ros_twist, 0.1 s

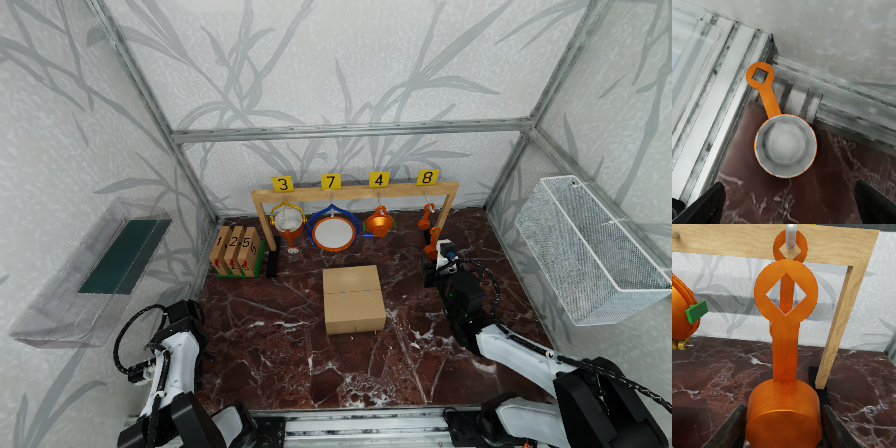R 394 -218 198, 99 5 -14, 6 -100 6, 48. L 123 477 74, -19 49 -85, 92 38 1, 90. Camera -54 50 869, 65 1 -76, -2 -100 -3

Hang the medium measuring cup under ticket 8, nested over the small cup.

right_twist: {linear: {x: 0.053, y: 0.004, z: -0.024}, angular: {x: 0.05, y: -0.21, z: -0.03}}
right_gripper: {position: 0.004}
left_twist: {linear: {x: 0.000, y: 0.000, z: 0.000}, angular: {x: 0.00, y: 0.00, z: 0.00}}
left_gripper: {position: 0.091}
